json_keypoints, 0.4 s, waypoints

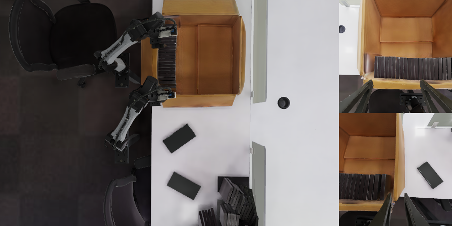R 277 63 286, 58 3 -81, 5 -100 0, 26. L 270 365 313, 47 2 -88, 1 -100 -1, 93. Camera 358 -8 1991, -4 -1 -100, 100 1 -4
{"right": {"points": [206.3, 59.1, 383.0, 275.3, 86.1, 285.7, 277.8, 39.8, 285.7]}, "left": {"points": [213.7, 363.2, 418.9, 271.3, 308.9, 312.4, 269.6, 422.1, 314.0]}}

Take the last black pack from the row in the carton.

{"right": {"points": [229.2, 118.9, 343.8, 281.0, 140.1, 235.3, 280.4, 94.1, 235.7]}, "left": {"points": [212.8, 361.4, 421.3, 270.3, 305.2, 315.7, 270.3, 418.4, 316.1]}}
